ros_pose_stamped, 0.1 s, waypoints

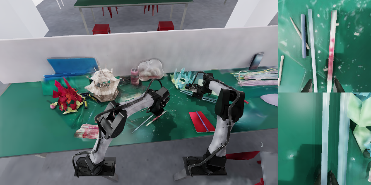R 503 -372 16, 35 18 -92, 87 -43 25, 10. L 316 -49 70, 17 -17 -97, -78 -62 -3, 26. Camera -117 60 825, 63 1 -78, 0 -100 -1
right_pose: {position: {x: 0.5032, y: -0.3719, z: 0.0157}, orientation: {x: 0.821, y: 0.534, z: 0.202, w: 0.021}}
right_gripper: {position: 0.0096}
left_pose: {position: {x: 0.3161, y: -0.0491, z: 0.0703}, orientation: {x: 0.893, y: -0.432, z: 0.117, w: 0.040}}
left_gripper: {position: 0.0263}

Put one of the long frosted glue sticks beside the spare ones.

right_pose: {position: {x: 0.5013, y: -0.3718, z: 0.0107}, orientation: {x: 0.820, y: 0.536, z: 0.197, w: 0.016}}
right_gripper: {position: 0.0046}
left_pose: {position: {x: 0.3056, y: -0.0542, z: 0.0425}, orientation: {x: 0.889, y: -0.445, z: 0.096, w: 0.046}}
left_gripper: {position: 0.0268}
